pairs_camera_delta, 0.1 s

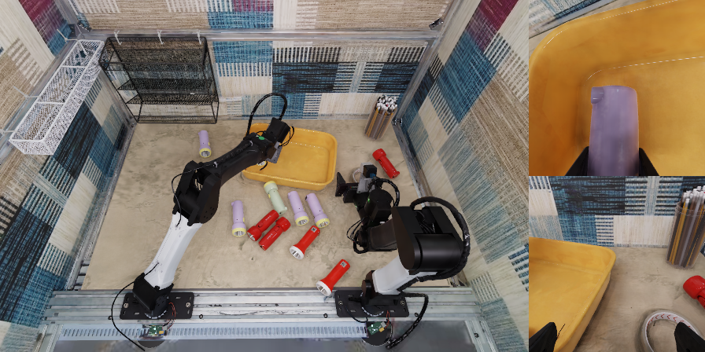R 291 -3 936, -9 -74 67, 100 -6 6, 93. L -2 -99 1071, -7 -13 99, 94 34 11, 36. Camera 892, -1 -56 -83

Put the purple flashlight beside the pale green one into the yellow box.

R: position x=+0 y=+0 z=+0 | L: position x=-11 y=+11 z=+28 rotation rx=-0.7 ry=-1.6 rz=+0.5 grip=-36
